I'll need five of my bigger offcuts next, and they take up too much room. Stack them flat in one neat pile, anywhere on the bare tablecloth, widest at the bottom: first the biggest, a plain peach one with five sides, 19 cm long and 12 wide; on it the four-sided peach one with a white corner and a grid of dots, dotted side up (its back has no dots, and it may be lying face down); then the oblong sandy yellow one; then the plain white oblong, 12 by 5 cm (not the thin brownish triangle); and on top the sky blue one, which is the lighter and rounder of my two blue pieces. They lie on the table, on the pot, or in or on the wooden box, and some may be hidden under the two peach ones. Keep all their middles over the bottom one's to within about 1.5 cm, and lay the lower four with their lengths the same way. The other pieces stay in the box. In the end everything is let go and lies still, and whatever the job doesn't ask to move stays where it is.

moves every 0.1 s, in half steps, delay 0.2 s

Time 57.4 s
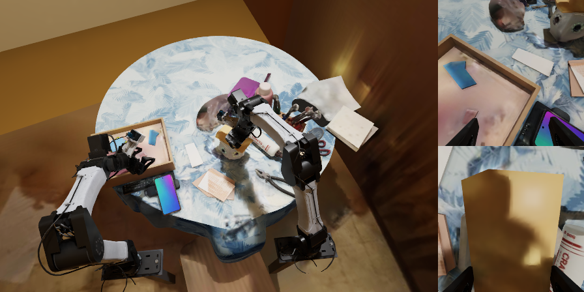C557 R513710392487598513562497578080 L425701370551563559578496437074

R468444428492500500490
R463460408490498500490
R463476400494500500490
R467480402
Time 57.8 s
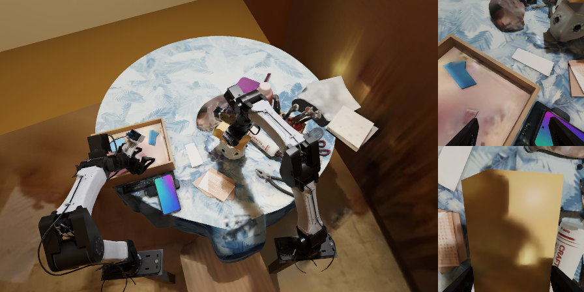C557 R507704387487598513560498580080 L425701370551563559578496437074

R466488412500504504490
R464494424502504506490
R463506432504506506490
R465512434504506506490
